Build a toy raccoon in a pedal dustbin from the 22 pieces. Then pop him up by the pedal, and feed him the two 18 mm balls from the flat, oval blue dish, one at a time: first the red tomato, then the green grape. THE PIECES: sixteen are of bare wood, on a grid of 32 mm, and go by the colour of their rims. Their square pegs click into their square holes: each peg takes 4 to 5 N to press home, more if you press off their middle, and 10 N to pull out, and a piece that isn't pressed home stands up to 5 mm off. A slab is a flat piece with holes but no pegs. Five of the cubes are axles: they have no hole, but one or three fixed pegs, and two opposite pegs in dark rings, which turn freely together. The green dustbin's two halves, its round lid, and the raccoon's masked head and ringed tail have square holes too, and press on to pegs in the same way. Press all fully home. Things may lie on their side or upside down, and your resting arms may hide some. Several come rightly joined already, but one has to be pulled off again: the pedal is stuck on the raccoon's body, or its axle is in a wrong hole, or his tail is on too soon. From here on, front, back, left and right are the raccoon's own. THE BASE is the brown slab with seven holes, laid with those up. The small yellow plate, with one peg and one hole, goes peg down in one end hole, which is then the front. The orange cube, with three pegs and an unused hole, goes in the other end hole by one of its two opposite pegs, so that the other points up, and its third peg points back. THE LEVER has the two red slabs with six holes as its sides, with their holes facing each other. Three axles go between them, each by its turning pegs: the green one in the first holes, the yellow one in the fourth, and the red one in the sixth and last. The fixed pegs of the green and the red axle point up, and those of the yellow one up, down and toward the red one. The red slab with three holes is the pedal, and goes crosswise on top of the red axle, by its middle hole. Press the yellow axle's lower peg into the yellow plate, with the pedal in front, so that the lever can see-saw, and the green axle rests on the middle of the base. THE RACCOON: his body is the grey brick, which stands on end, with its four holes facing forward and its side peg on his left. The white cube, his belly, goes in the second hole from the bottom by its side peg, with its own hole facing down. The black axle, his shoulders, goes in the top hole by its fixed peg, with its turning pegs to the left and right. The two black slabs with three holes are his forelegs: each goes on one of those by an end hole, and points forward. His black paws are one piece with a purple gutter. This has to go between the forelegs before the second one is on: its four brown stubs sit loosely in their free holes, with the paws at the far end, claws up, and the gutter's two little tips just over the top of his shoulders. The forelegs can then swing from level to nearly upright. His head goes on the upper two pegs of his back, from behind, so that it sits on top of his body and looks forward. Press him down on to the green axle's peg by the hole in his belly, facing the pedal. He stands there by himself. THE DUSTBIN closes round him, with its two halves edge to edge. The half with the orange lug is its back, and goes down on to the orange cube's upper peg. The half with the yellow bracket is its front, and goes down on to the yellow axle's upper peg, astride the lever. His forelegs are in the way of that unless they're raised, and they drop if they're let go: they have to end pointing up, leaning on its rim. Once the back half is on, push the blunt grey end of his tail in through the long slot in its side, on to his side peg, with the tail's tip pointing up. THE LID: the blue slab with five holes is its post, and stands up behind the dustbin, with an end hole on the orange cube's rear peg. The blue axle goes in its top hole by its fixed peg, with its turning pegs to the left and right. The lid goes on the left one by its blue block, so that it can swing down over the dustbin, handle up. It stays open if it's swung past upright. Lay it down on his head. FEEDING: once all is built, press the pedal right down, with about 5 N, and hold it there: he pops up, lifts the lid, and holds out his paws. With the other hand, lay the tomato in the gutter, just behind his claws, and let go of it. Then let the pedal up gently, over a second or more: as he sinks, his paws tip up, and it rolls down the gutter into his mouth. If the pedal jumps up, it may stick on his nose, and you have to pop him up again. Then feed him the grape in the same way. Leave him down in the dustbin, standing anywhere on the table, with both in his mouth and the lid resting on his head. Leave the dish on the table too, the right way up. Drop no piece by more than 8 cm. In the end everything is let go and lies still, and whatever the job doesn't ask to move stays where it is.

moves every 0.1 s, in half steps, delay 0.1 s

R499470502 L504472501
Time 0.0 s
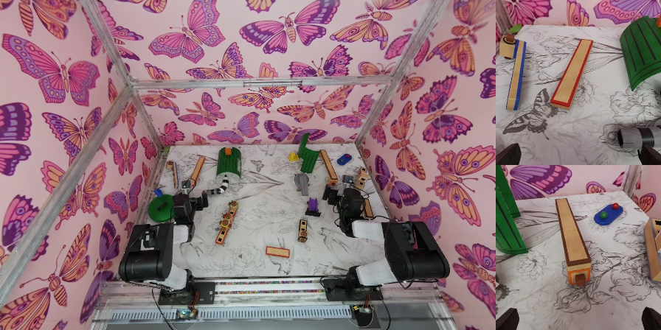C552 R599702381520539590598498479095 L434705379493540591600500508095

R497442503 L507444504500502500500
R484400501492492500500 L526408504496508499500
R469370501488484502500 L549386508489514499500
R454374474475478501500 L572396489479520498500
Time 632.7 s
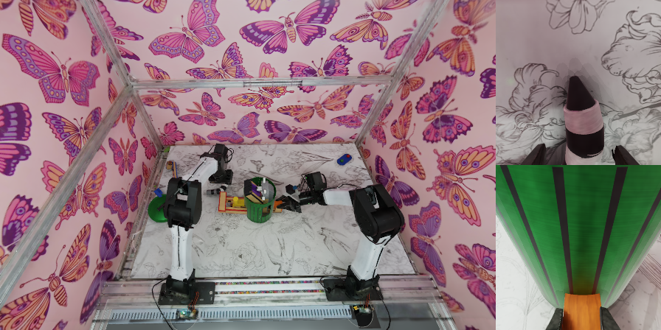C552 R528709363407537499499500600028 L467717399507597522599496486054

L511520507
L511518503
L511514501
L508510500
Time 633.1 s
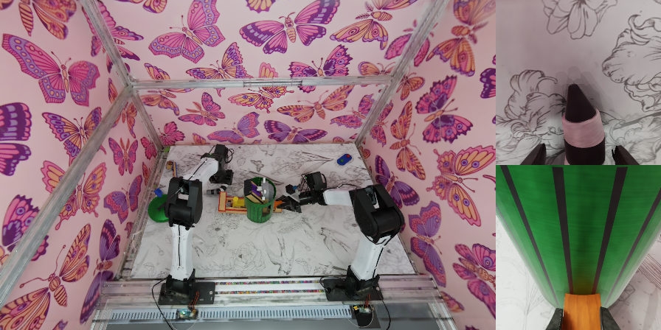C552 R528709363407537499499500600028 L467719400508597523599496486054

L508508500
L508508498
L510510497
L510510497
L508510498
L508508498
L508508498
L510508497
L508508498
L508508498
L508508498
L510508497
L510508497
L506508498
L506508498
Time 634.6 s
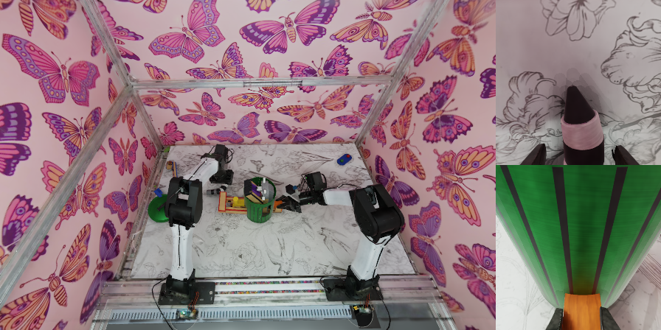C552 R528709363407537499499500600028 L468719400508597523599495486054

L505508496
L506508498
L506508498
L506506498
L506506498
L506506498
L506506498
L506506498
L506506498
L504504499
L504502499
hold
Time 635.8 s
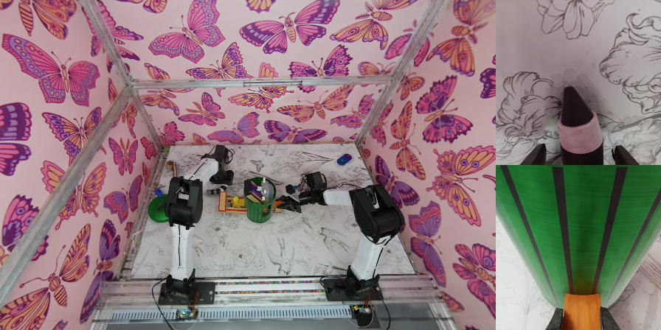C552 R528709363407537499499500600028 L468720400509597523599494485054

hold
hold
L502500499500500500460
L502500499500500500460
L502500499500500500464
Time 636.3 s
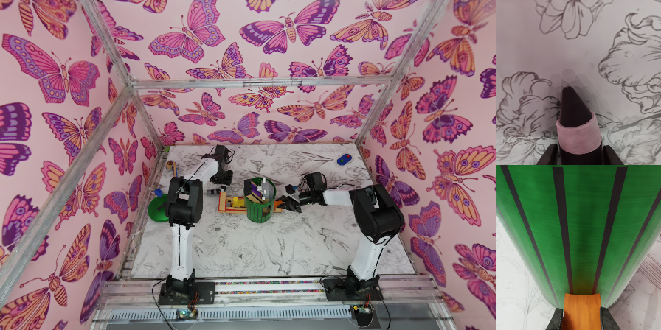C552 R528709363407537499499500600028 L468720400509597523599494485034

L500500500500500500470
L500500500500500500470
L500500500500500500470
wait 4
L499478498
L498454499
L489420491
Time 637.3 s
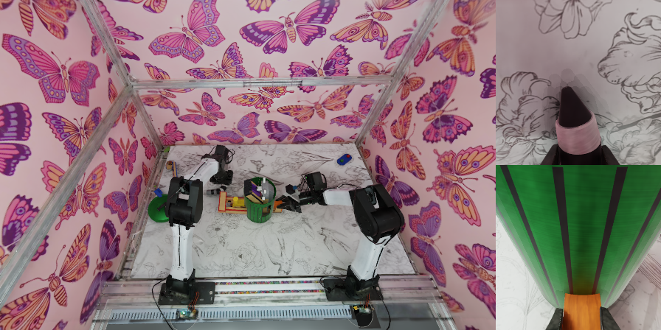C552 R528709363407537499499500600028 L468720400509597523599494485031

L479388486502502501490
L461374462505506503490
L447364437507510502490
L439382423509512501490
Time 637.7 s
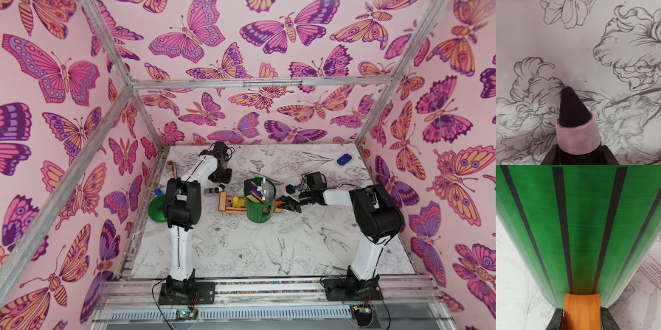C552 R528709363407537499499500600028 L467711396509598520598495482031

L436412415505512503490
L446442418501512504490
L453458420501514504490
L457460419503514503490
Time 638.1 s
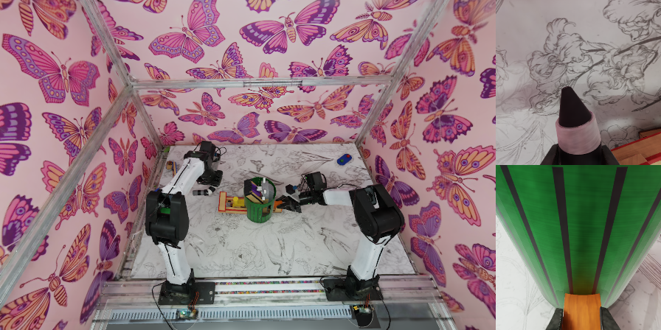C552 R528709363407537499499500600028 L458700384509597521597496477031

L457458419505514503490
L459458420507514504490
L461464420507514504490
L465472419507512502490
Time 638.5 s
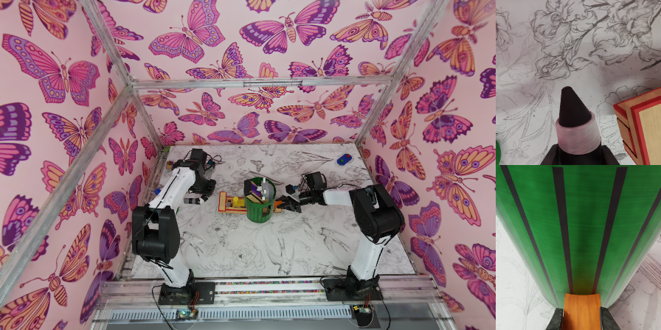C552 R528709363407537499499500600028 L452697371508598520595498470031

L467480418507512502490
L469484418507512502490
L474488420507512502490
L479496423506506500490
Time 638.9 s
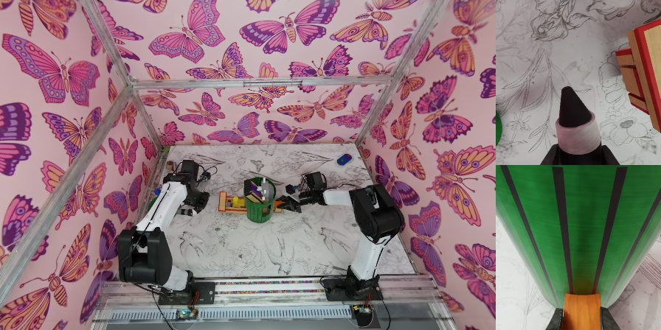C552 R528709363407537499499500600028 L448697359508598520594499465031

L482504422504500499490
L485508431
L491514436503488497490
L497522436505480496490
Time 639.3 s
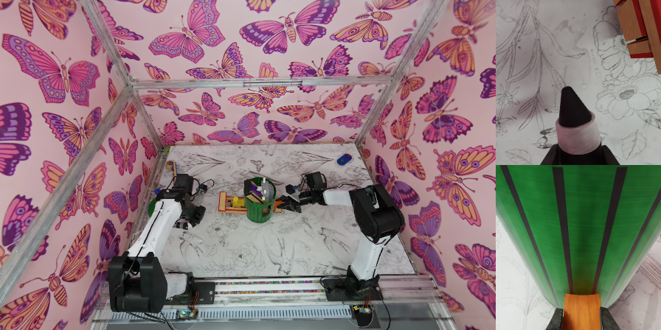C552 R528709363407537499499500600028 L445700344508598519593499463031

L498516453505480496490
L498520459505474496490
L497522470505472496490
L496520474503476497490
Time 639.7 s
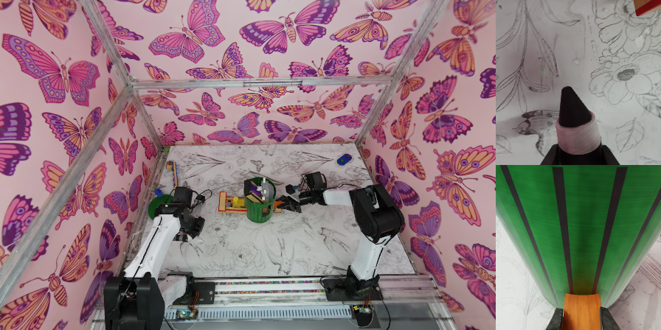C552 R528709363407537499499500600028 L445705335508598519595498469031

L496518480504478499490
L495516491508480500490
L495520491508482500490
L494516494506484500490
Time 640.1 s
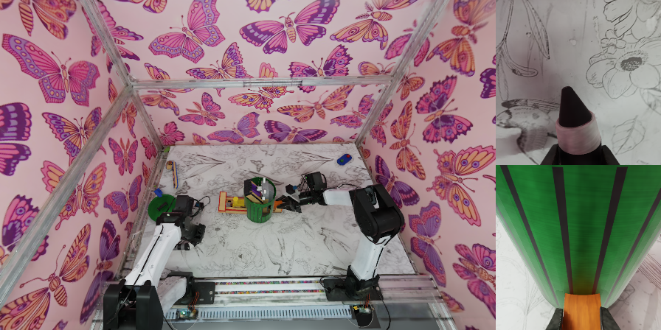C552 R528709363407537499499500600028 L445710330509598518597496477031

L494510502506488500490
L495508506509490501490
L495508504507490502490
L495502506507492502490
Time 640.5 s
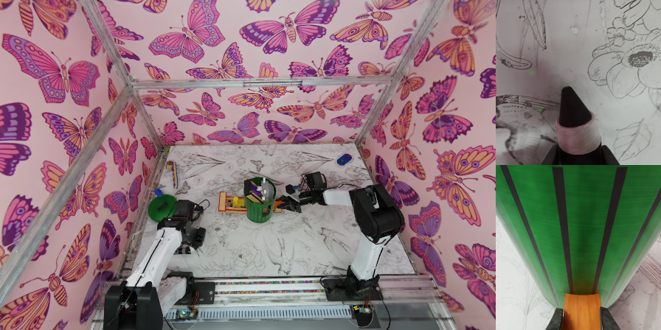C552 R528709363407537499499500600028 L445715328509598518598495481031

L494500506507492502490
L494502506507492502490
L494504502507492502490
L493500504507492502490
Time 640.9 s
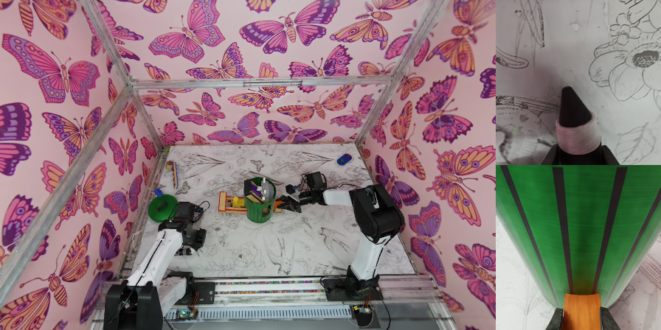C552 R528709363407537499499500600028 L445717327509598518598495483031

L494494506507494502490
L495490510507494502490
L494490508507494502490
L494490506507494502490
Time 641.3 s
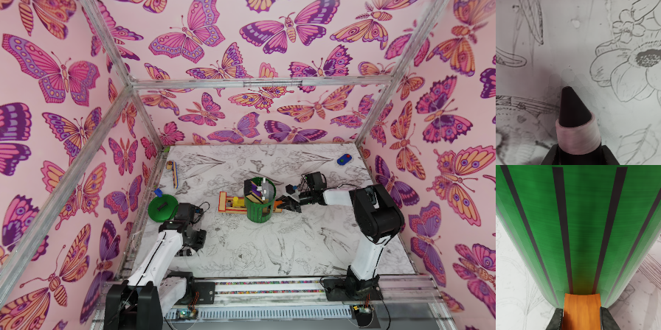C552 R528709363407537499499500600028 L445718327509598519598495483031

L494490506505494503490
L493490504505494503490
L493490504505494503490
L494490506505494503490
L493490504505494503490
L493492504504494501490
L495490504504494501490
L495490504505494503490
L495492506505496503490
L494490506505494503490
L493490504505494503490
L493492504504494501490
L495492504504494501490
L495492504505494503490
L495490504505496503490
L493492504505494503490
L493490504504494501490
L493490504505494503490
L495490504505496503490
L495492504505496503490
L493492504505494503490
L493490504504494501490
L493490504504494501490
L495492504505496503490
L495492504505496503490
L493490504505496503490
L493490504504496501490
L493490504504494501490
L495490504505496503490
L495492504505496503490
L495492504505496503490
L493490504504494501490
L493490504504494501490
L493490504505496503490
L495490504505496503490
L495490504505496503490
L493490504504494501490
L493490504504494501490
L493496504506494500490
L493502504506492500490
L490502503506492500490
L491504505506492500490
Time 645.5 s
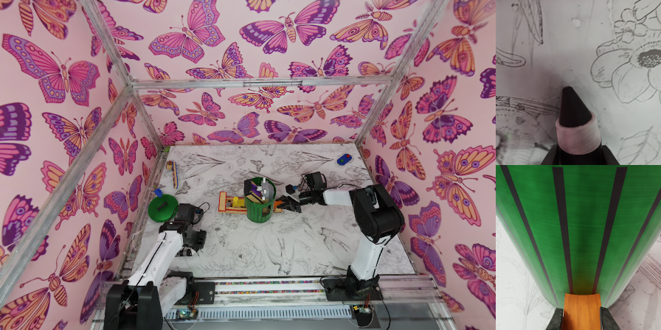C552 R528709363407537499499500600028 L445719327508598519599495484031

L492504509508492500490
L494502508508494500490
L494506508506494500490
L500500500500500500490
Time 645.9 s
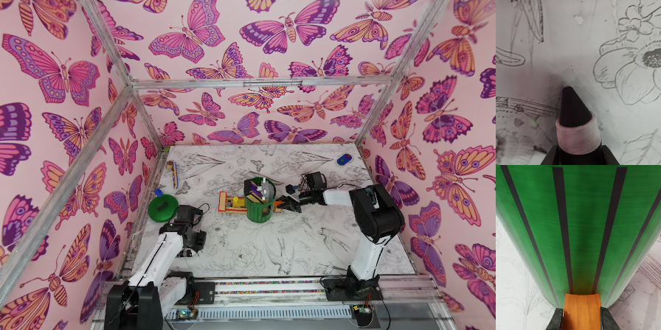C552 R528709363407537499499500600028 L445720327508598520599495484031

hold
hold
hold
L498496501502498499521
L498498501502498499521
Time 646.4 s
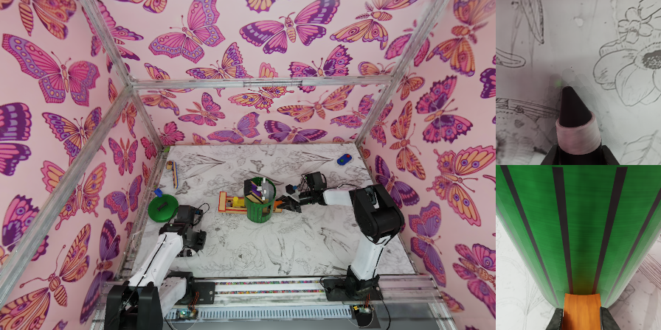C552 R528709363407537499499500600028 L445720327508597521599495484031

L500498500500498500519
hold
hold
L499496502
L499496502
L499496502
L499496502
L499496502
L499496502
L499496502
L499496502
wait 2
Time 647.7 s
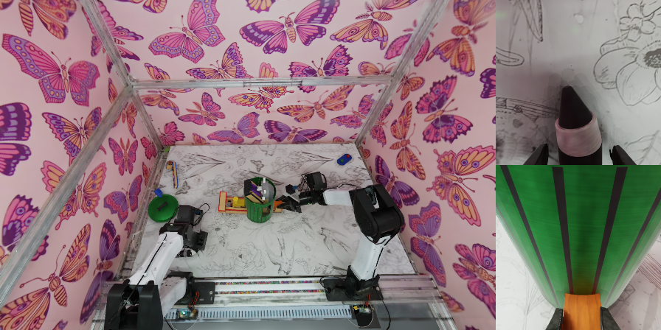C552 R528709363407537499499500600028 L445720327508598520599495484051

hold
hold
L499484498496502501500
L499470496494502502500
L500468500481502506500
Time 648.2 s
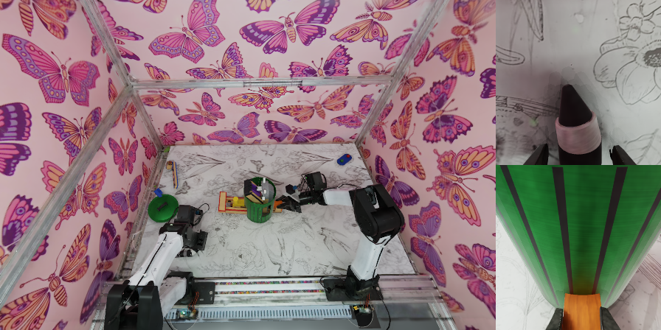C552 R528709363407537499499500600028 L445719327508598519599495485051

L499476502468500512500
L498486501457500515500
L496494495451498517500
L494494487451496517500
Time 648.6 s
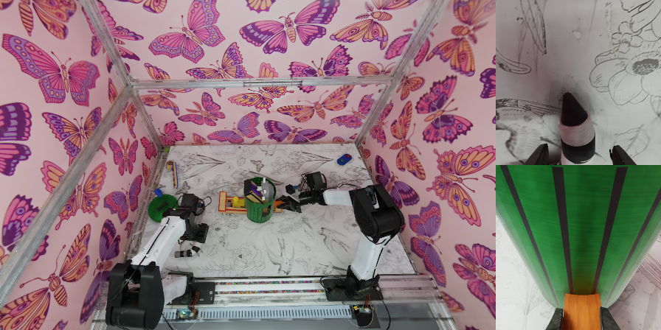C552 R528709363407537499499500600028 L446715330505600506599496485051

L493488490455496516500
L492490486455496516500
L492492481457498515500
L494492479458498515500
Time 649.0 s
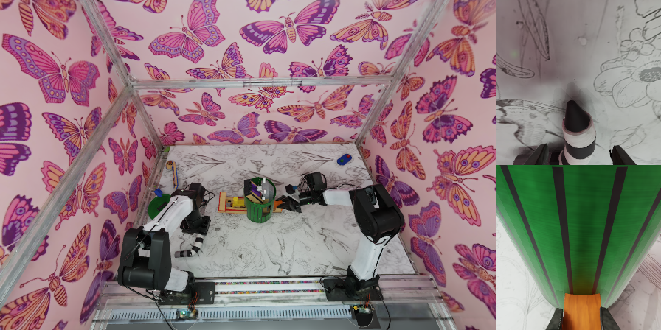C552 R528709363407537499499500600028 L446714333499599486599500487051

L493490477462500514500
L494490479466500512500
L493490477468500512500
L493492477476500510500
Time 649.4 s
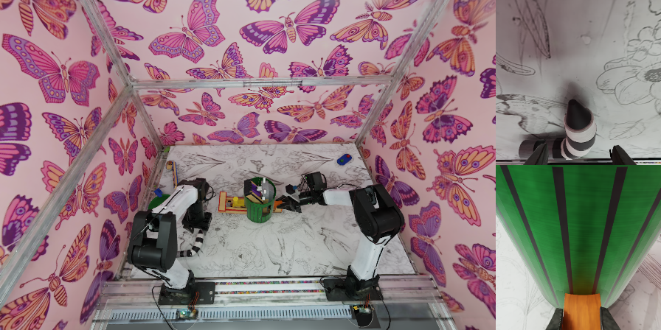C552 R528709363407537499499500600028 L446713334494596473599502487051

L493496477481500508500
L492496475485500507500
L494496479487502506500
L494498481489502505500
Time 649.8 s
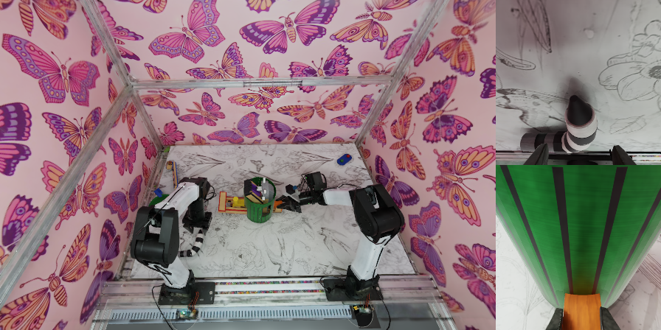C552 R528709363407537499499500600028 L446712333493595469599504488051

L495498483489502504500
L495498483489502504500
L497498482489502504500
L497498484489502504500
L495498485489502504500
L495498485489502504500
L495498485489502504500
L495500483489502504500
L495500485489502504500
L495500485489502504500
L495500485490502503500
L497498484490502503500
L495498485490502503500
L495498485490502503500
L497498484490502503500
L497498484490502503500
L495498485490502503500
L495498485490502503500
L495498485490502503500
L497498484490502503500
L495498485490502503500
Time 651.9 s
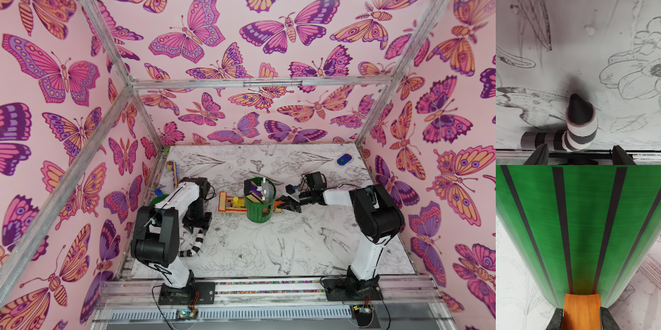C552 R528709363407537499499500600028 L446712333492594468599504488051

L496498487490502503500
L496500487490502503500
L496500489492502502500
L496500489493502504500
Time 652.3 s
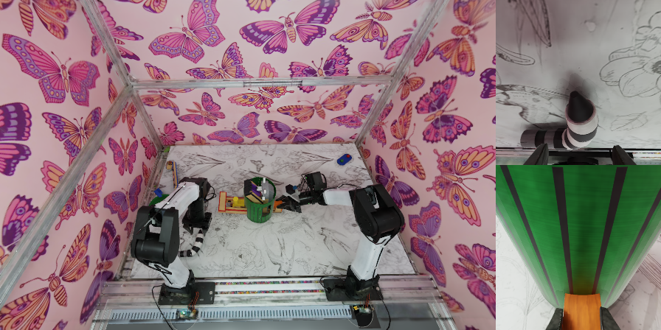C552 R528709363407537499499500600028 L445712332492594467599504488051

L496500489493502504500
L496500489492502502500
L496500489492502502500
L496500489492502502500
L496500489492502502500
L496500489492502502500
L496500489492502502500
L497500490494500502500
L498498494
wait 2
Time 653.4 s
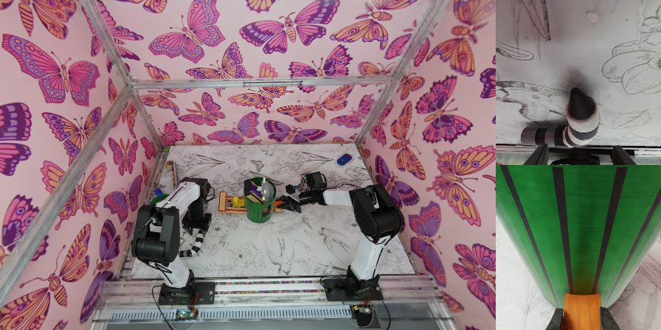C552 R528709363407537499499500600028 L445712331491593465599505487051

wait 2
L501512491499504502500
L502522485497504505500
L500528481497506505500
L499532482
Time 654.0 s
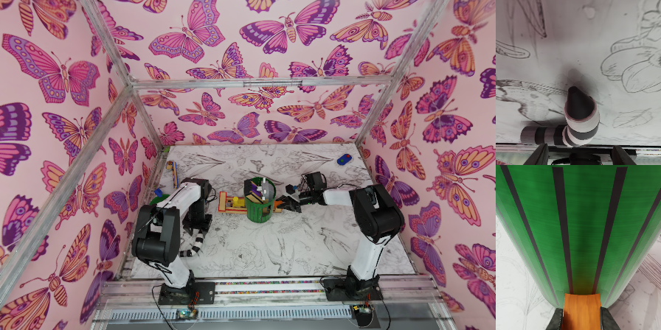C552 R528709363407537499499500600028 L445713330489593464599506485051

L496532489
L496530493502498501500
L496528493
L496528493
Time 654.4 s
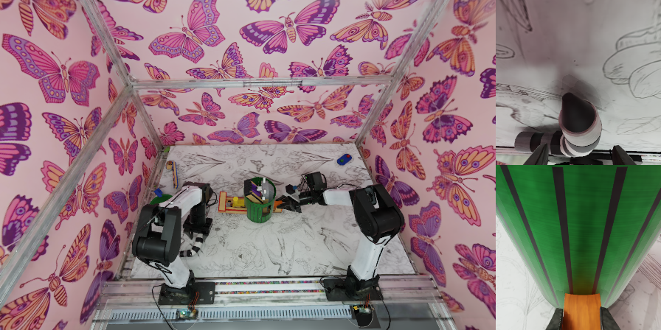C552 R528709363407537499499500600028 L445716328488592463599506484051

L496528493
L496526493
L496520495
L497516497
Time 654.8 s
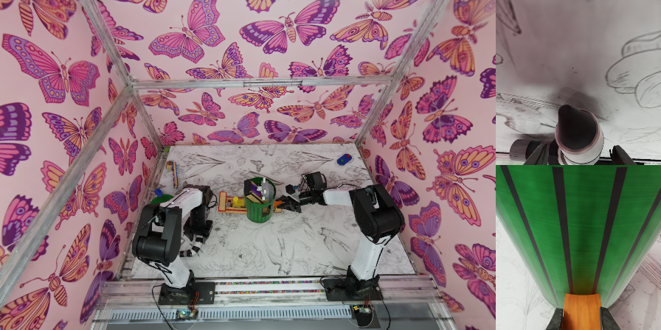C552 R528709363407537499499500600028 L445718327488592463598507484051

L498512499
L499512496
L498510494
L498510494
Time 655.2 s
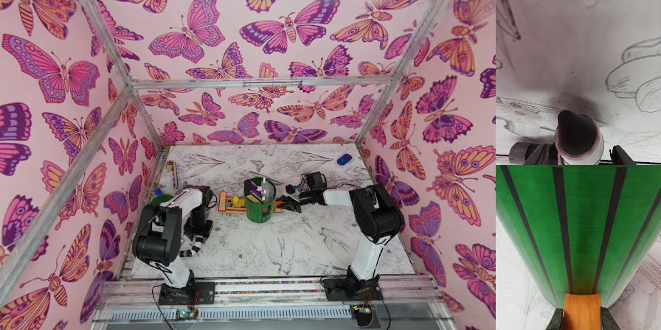C552 R528709363407537499499500600028 L445719327488592464598507484051

L498510494
L498510494
L498510494
L496508495
L498504499
hold
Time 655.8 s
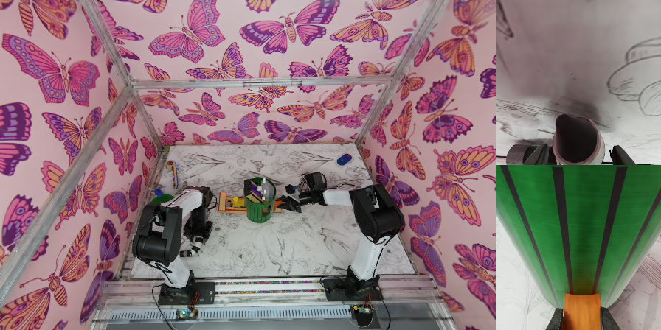C552 R528709363407537499499500600028 L445720326488592463598507484051

hold
hold
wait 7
L500500500500500500460
L500500500500500500460
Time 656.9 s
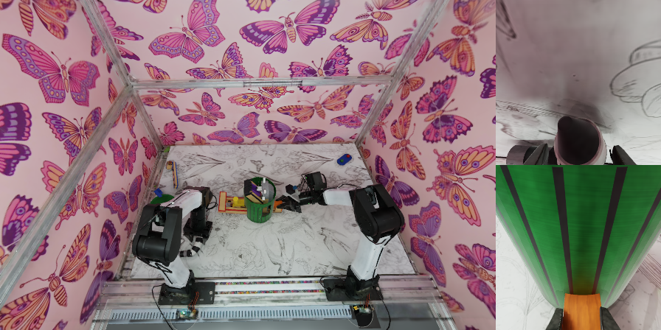C552 R528709363407537499499500600028 L444720326488592463599507485042

L500500500500500500468
L502500499500500500470
L500500500500500500470
L500500500499500498470
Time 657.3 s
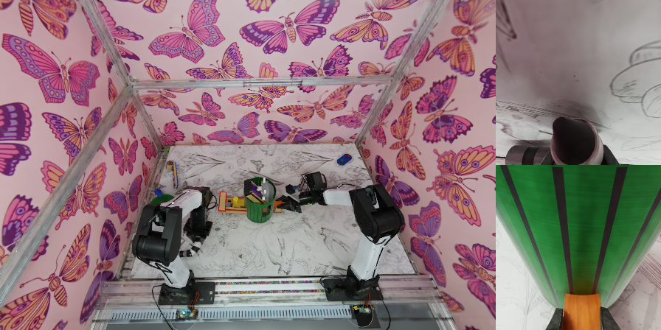C552 R528709363407537499499500600028 L444720326488592464599507485031

hold
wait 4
L504476501
L507452502
L515416500506502500490
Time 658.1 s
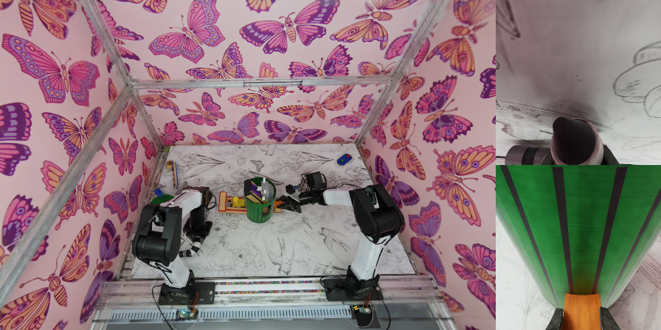C552 R528709363407537499499500600028 L444720326488592463599507485031

L521388500515502500490
L538378486527502498490
L551384474535502498490
L557404460540498494490
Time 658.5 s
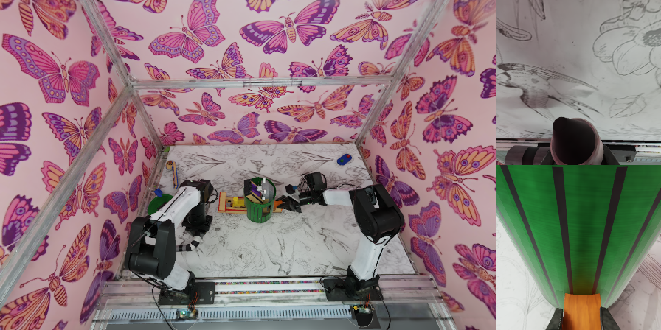C552 R528709363407537499499500600028 L448706328488596474598508483031

L556418458541496490490
L552430459543492483490
L549440456539492478490
L552458465536498472490
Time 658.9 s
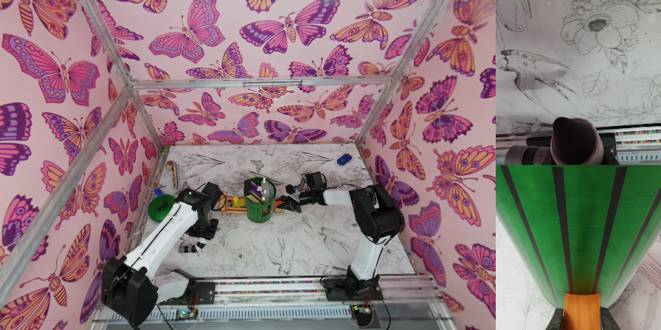C552 R528709363407537499499500600028 L456694323492600495598507482031

L555472475532504469490
L564494497528514468490
L574504517527522467490
L586510534529528464490
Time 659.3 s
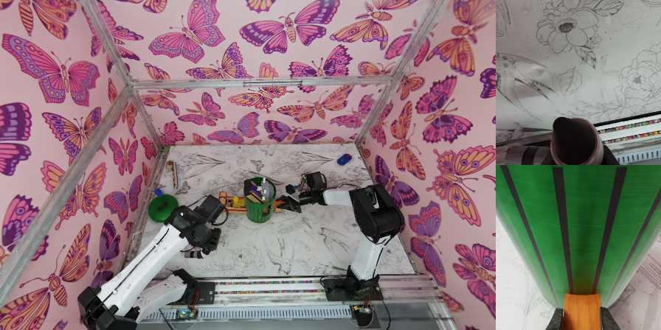C552 R528709363407537499499500600028 L462689316504599511597499478031

L593510545531534463490
L598504547533540463490
L600498547534544462490
L601494544537546464490
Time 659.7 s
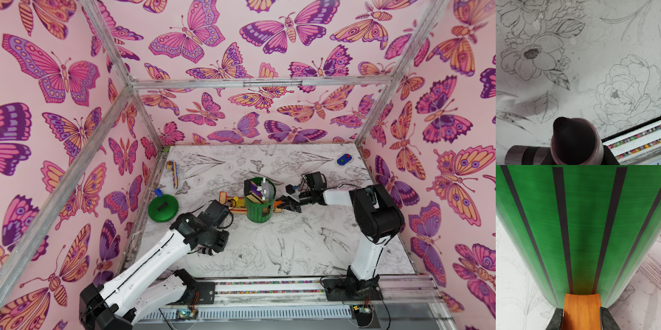C552 R528709363407537499499500600028 L471694319517597518593490465031

L602492540539548463490
L600486534541548462490
L600482532541548462490
L599474528543548462490
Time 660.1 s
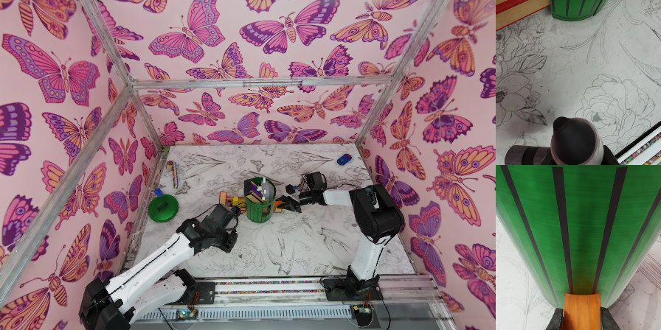C552 R528709363407537499499500600028 L483699322534591523581484444031

L600468526545548461490
L596464519545548461490
L595460515547548461490
L591456512547548461490
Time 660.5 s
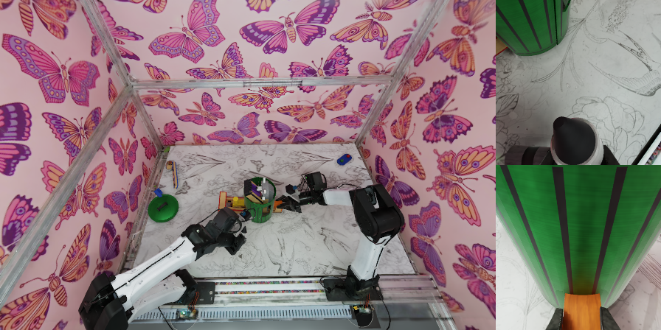C552 R528709363407537499499500600028 L491700323547584526568484428031

L590452506548548460490
L587446503548546460490
L583444498550546460490
L578440495550544460490
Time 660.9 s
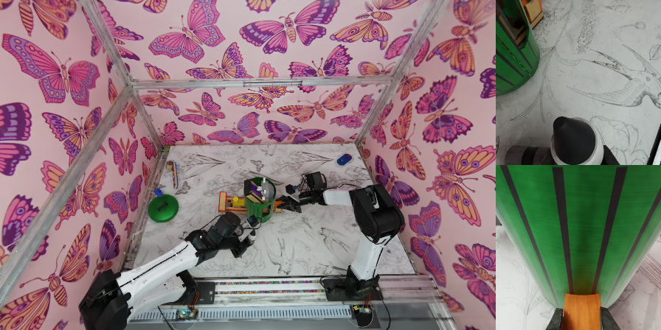C552 R528709363407537499499500600028 L500701322563573526548490413031

L575438492550542460490
L568434490548540460490
L564432489545536461490
L552434492538530466490
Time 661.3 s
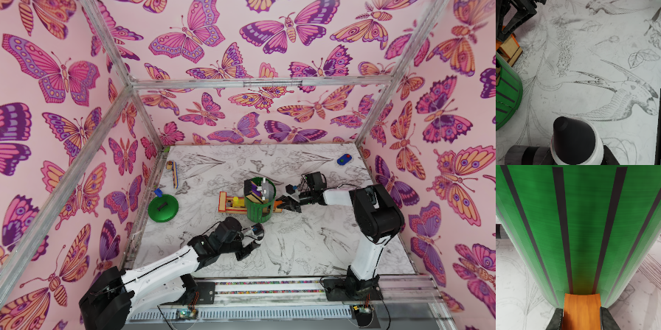C552 R528709363407537499499500600028 L507701320574563525532500405031

L548438492534526469490
L543442491532526469490
L539448490529522472490
L536448493529522472490
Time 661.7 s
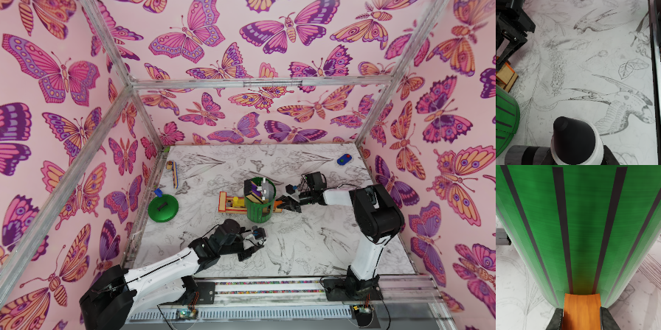C552 R528709363407537499499500600028 L510699318580555523523507403031

L534446496531522472490
L533448498531522472490
L532452501529520472490
L528452504528518475490
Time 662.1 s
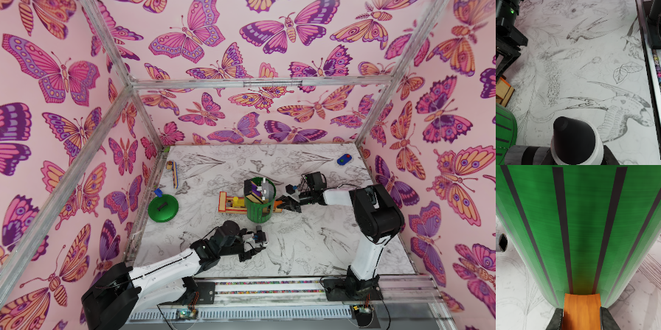C552 R528709363407537499499500600028 L512699317584550520516513402031

L525452507526516475490
L523450508522512477490
L522450504518510478490
L520452502517508480490
